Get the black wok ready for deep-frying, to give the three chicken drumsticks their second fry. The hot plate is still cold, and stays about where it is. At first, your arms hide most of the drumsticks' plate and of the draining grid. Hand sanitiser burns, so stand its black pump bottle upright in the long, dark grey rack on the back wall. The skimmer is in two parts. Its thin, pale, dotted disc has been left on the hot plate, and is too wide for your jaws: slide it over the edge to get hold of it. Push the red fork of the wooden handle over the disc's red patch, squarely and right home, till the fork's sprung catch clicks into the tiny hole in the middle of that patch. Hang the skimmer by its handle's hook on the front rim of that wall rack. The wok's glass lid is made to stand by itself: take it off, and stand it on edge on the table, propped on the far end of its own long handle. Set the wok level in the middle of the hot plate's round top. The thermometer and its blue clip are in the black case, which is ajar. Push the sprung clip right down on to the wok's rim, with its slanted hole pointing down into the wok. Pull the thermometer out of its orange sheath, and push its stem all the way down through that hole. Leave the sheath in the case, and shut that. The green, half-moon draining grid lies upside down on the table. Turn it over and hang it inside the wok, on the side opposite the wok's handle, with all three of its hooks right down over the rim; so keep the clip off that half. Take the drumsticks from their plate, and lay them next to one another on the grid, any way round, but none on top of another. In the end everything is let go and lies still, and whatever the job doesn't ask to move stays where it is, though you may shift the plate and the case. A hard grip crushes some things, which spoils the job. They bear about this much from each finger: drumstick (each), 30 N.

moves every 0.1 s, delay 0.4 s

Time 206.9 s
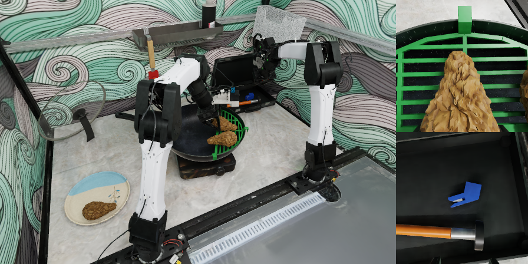C539 R571635501494587549597493524036 L521623409549587493488498401055

L514499494499503493500
L514499494498502494500
L514499494498502494500
L513499494498502494500
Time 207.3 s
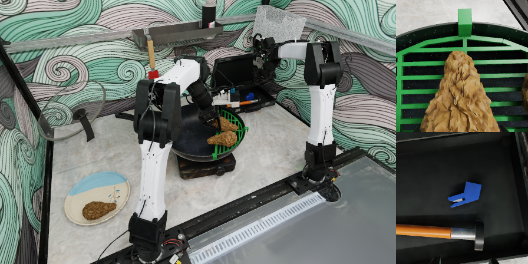C539 R571635501494587549597493524036 L521623409551586494488500401055

L513499494498502494500
L512499494498502494500
L510499495498502496500
L508499495499502497500
L505499496
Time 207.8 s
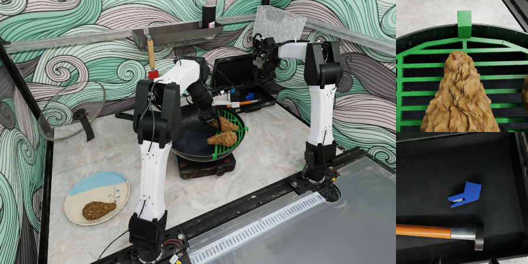C539 R571635501494587549597493524036 L522623409552585493488500401055

L502499499
hold
L498499501
L498499501
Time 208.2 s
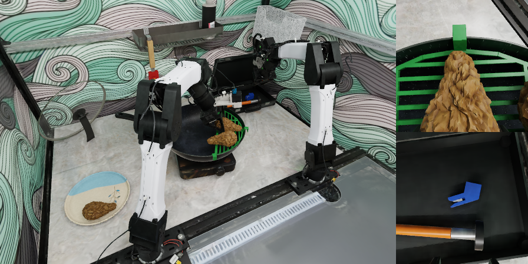C539 R571635501494587549597493524036 L525623407555583492486499401055

L499499501
L499499501
L499499501
L499499501
L499499501
hold
R500504501498508500500 L499499501500499500514
R500509503497516499500 L499499501500499500511
R499512504496521499500 L489488500499499501506
R497515505496522498500 L479477500498498502500
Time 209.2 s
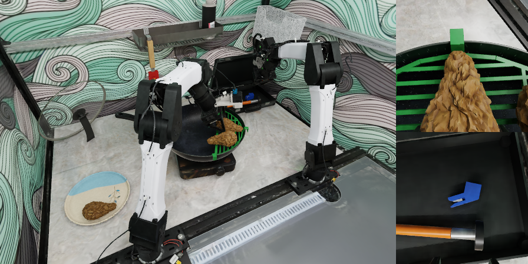C539 R571635501494587549597493524036 L525623407555583491485499401055

R496516503496521498500 L472466501498497502500
R499513501497517498500 L474473502498498502500
R500513503498520497500 L473489499493491505500
R498515505499524496500 L472503498488485507500
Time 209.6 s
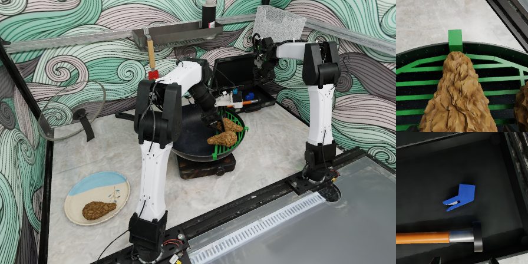C539 R570636503500587548599494510036 L524621406555583490485498401066

R495517507500528495500 L467509499486479509500
R493521504501530495500 L462509501486475511500
R495520501503531494500 L460509500486473512500
R498517501505531494500 L460505497487473513500
